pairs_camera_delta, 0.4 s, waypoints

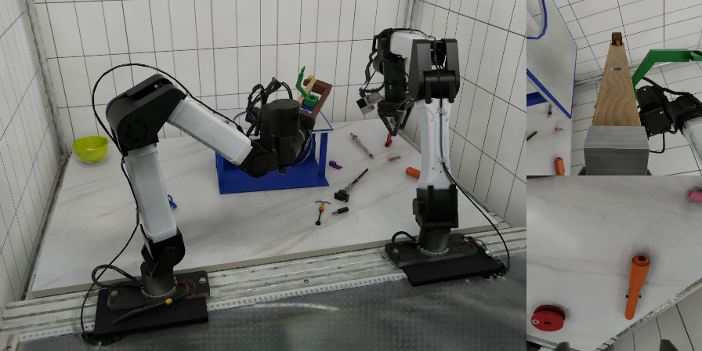R 375 -131 1327, 16 91 39, 62 -40 67, 51. L 92 -131 1100, 29 -47 83, 25 -81 -54, 24. Camera 685, 0 -87 -49

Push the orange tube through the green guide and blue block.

R: position x=+35 y=+58 z=+49 rotation rx=-10.8 ry=+7.8 rz=-7.4 grip=+1 | L: position x=+0 y=+0 z=+0 rotation rx=+0.0 ry=+0.0 rz=+0.1 grip=-24
